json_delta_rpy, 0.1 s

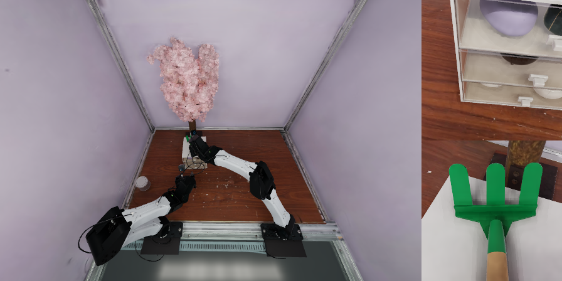R 422 158 183, 74 34 -57, 41 -91 -1, 38. L 268 203 102, 89 5 -46, 11 -99 9, 54. Camera -116 50 876, 64 2 -77, 1 -100 -1

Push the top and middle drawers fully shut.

{"right": {"position": {"x": -3.2, "y": -4.8, "z": 9.5}, "rotation": {"roll": -0.1, "pitch": -0.7, "yaw": -0.4}, "grip": 0.44}, "left": {"position": {"x": 4.0, "y": -5.6, "z": -1.0}, "rotation": {"roll": -2.8, "pitch": -0.1, "yaw": -0.5}}}
